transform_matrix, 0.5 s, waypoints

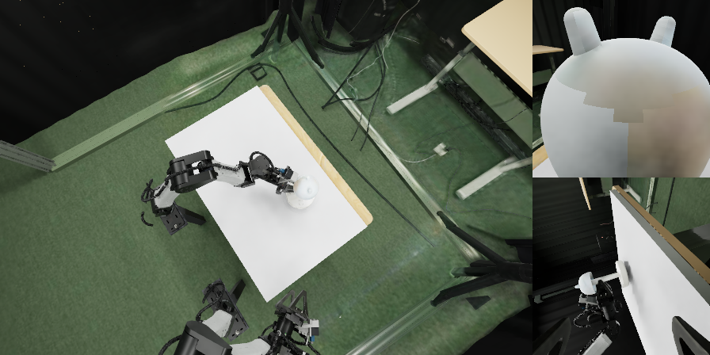R 258 -320 119, 85 45 -28, -33 5 -94, 93. L 486 -34 145, 53 -85 -3, -84 -53 4, 21. Camera 266 -119 1051, 14 21 -97, 83 -56 0
right matrix: 0.414 -0.334 0.847 0.258 -0.891 0.046 0.453 -0.320 -0.190 -0.942 -0.278 0.119; gripper: 0.093
left matrix: 0.046 -0.845 0.533 0.486 -0.002 -0.534 -0.846 -0.034 0.999 0.037 -0.026 0.145; gripper: 0.021

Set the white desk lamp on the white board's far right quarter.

right matrix: 0.412 -0.335 0.847 0.258 -0.891 0.046 0.452 -0.320 -0.190 -0.941 -0.280 0.119; gripper: 0.094
left matrix: -0.028 -0.812 0.583 0.510 0.016 -0.584 -0.812 -0.069 0.999 -0.013 0.030 0.155; gripper: 0.015
